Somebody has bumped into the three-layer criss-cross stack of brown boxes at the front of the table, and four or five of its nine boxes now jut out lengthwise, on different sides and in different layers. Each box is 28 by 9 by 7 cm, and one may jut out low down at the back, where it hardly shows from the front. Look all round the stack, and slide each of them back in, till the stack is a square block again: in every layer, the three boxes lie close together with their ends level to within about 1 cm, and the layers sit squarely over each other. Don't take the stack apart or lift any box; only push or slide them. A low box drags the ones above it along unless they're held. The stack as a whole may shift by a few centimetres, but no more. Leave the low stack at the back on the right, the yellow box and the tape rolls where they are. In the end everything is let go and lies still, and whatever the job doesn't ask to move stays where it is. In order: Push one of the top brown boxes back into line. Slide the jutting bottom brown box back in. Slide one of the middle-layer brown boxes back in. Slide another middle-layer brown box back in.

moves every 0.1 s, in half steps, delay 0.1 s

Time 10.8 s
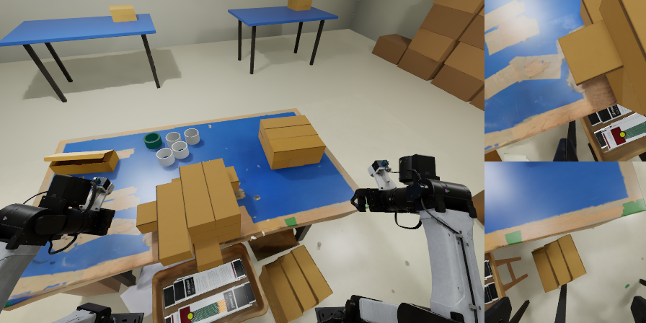C547 R604643338498587549600502501094 L405651322498588548599509488000

L541518458515492512500
L539518460515490510500
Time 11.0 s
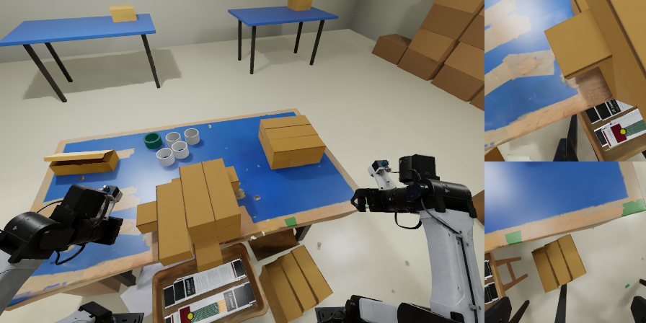C547 R604643338498587549600502501094 L410654317497587550598512484000

L536520462517490510500
L533524459517490510500
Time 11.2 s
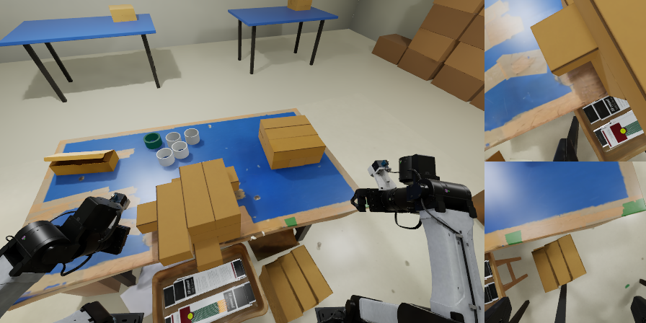C547 R604643338498587549600502501094 L416656314497585552597515482000

L531528457517490510500
L527526459519490510500
